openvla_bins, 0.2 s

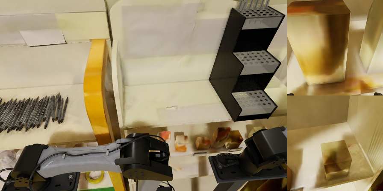R 575 211 759, 12 -33 94, 99 9 -10, 92. L 14 300 805, 2 -48 88, 100 2 -1, 85. Camera 540, -1 -72 -69

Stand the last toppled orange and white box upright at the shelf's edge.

128 128 128 128 128 128 255 141 120 95 118 136 135 255
